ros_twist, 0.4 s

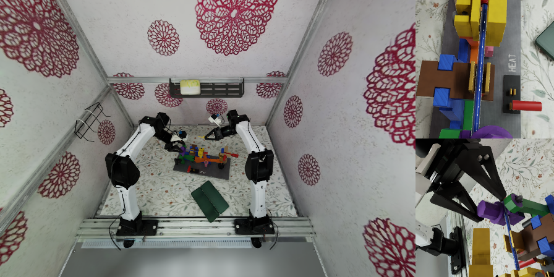R 396 -61 274, -11 94 -33, 60 -20 -77, 14. L 375 86 211, -5 -65 -76, -99 14 -5, 48. Camera -118 -61 887, 64 -1 -77, -1 -100 0

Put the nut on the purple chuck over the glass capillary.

right_twist: {linear: {x: 0.000, y: 0.000, z: 0.000}, angular: {x: 0.00, y: 0.00, z: 0.00}}
right_gripper: {position: 0.000}
left_twist: {linear: {x: -0.002, y: -0.001, z: 0.019}, angular: {x: 0.01, y: -0.01, z: 0.46}}
left_gripper: {position: 0.048}
